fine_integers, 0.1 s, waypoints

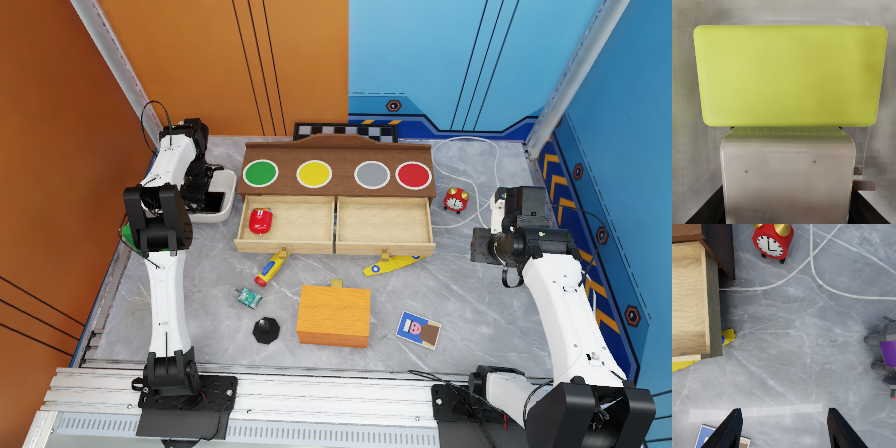R 281 -317 175, 48 -2 -88, -8 -100 -1, 57. L 498 400 26, 0 25 -97, 100 -3 -1, 69. Camera -134 -26 905, 54 4 -84, 4 -100 -2
28103,-31666,17514,30352,-1191,7778,5691,49836,40013,2613,-21119,-20528,-2662,6861

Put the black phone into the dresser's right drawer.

28044,-31676,17504,30430,-1191,7776,5692,49824,39906,7161,-21139,-20610,-2745,2728
